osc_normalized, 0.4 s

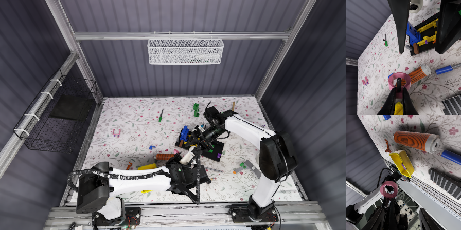R 253 -31 158, -31 78 -54, -30 -62 -72, 52. L 211 34 161, 85 4 -53, -37 -67 -65, 11. Camera -123 62 872, 63 -1 -78, -2 -100 0

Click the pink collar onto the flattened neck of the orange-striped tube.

[-0.001, -0.020, 0.020, 0.007, 0.050, -0.045, -0.08, 0.007, -0.096, -0.013, 0.055, -0.029, -0.058, 1.00]
